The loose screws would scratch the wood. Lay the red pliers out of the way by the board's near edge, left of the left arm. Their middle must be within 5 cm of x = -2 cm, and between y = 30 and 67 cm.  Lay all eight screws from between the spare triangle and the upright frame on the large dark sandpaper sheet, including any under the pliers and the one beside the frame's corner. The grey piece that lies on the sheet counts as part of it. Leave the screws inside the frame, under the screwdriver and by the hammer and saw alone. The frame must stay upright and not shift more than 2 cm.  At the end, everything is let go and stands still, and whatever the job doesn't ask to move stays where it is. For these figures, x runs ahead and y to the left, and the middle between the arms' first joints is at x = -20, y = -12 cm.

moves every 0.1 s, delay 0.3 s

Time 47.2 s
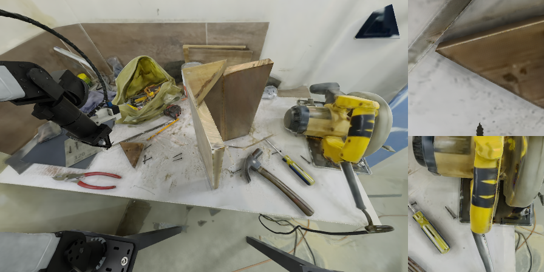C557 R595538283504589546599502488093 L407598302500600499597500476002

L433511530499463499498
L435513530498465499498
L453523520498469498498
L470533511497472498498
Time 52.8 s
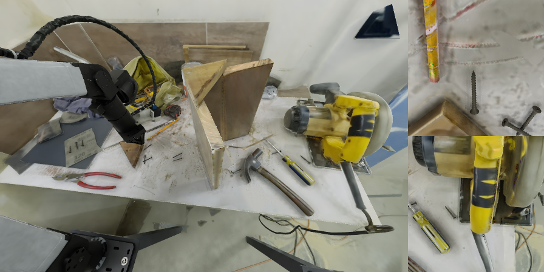C557 R595538283504589546599502488093 L435604309500600497572498431014

L503494506
L502494505
L501496503
L501497501
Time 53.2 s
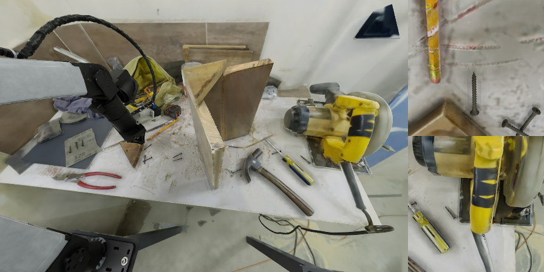C557 R595538283504589546599502488093 L435603310500600498573499431014

L500498501
L500498500
L500498501
L500498500
L500498500
L500498500
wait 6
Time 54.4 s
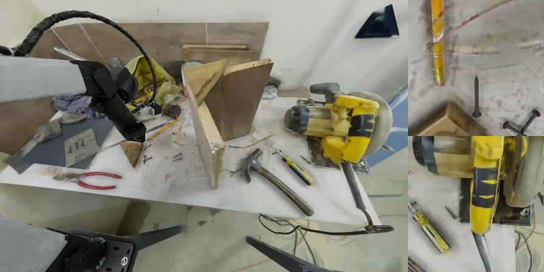C557 R595538283504589546599502488093 L435602311500600500572500431014

hold
L501511501
L502520502
L502529502
L502537499
L501537498496499500500
L501535497496499500500
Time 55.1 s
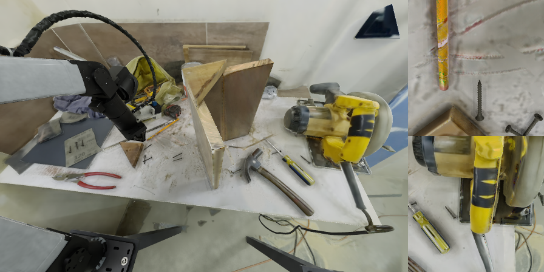C557 R595538283504589546599502488093 L436603312501600502572501431014

L500528497496499500500
L500524496497500501500
L499522495496500501500
L499521493495500501500
